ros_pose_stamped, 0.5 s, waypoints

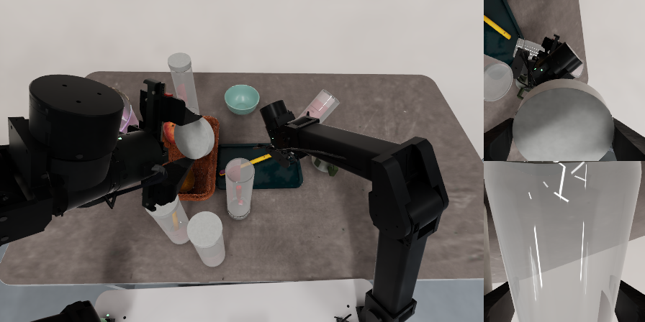R 491 -209 100, 63 -48 -60, 71 68 20, 62. L 246 65 388, 65 -52 -55, 53 -20 82, 66. Camera 12 8 700, 53 -4 -85, -5 -100 2
right_pose: {position: {x: 0.4913, y: -0.2095, z: 0.1003}, orientation: {x: 0.391, y: 0.806, z: -0.089, w: 0.437}}
right_gripper: {position: 0.0621}
left_pose: {position: {x: 0.2462, y: 0.0647, z: 0.3878}, orientation: {x: 0.757, y: 0.448, z: 0.169, w: 0.444}}
left_gripper: {position: 0.0661}

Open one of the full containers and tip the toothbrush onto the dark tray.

right_pose: {position: {x: 0.4903, y: -0.2121, z: 0.1108}, orientation: {x: 0.357, y: 0.795, z: -0.104, w: 0.479}}
right_gripper: {position: 0.0205}
left_pose: {position: {x: 0.2462, y: 0.0647, z: 0.3887}, orientation: {x: 0.756, y: 0.452, z: 0.168, w: 0.442}}
left_gripper: {position: 0.0255}
